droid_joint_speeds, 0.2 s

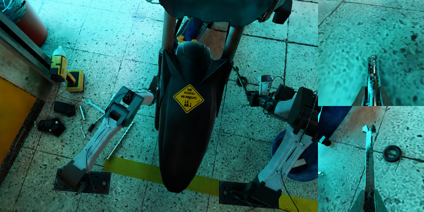R joints -21 147 66 23 -35 -15, 454 -381 125, 61 39 -69, 20 -92 -34, 15. L joints -29 183 118 11 39 42, 440 -51 16, 9 -78 -62, -99 -12 0, 21. Camera 57 -8 1165, 28 5 -96, 7 -100 -3

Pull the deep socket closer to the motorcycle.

[-0.07, 0.19, -0.12, 0.57, -0.12, -0.58, 1.00, 0.00, 0.00, -0.01, 0.00, -0.01, 0.00, 1.00]
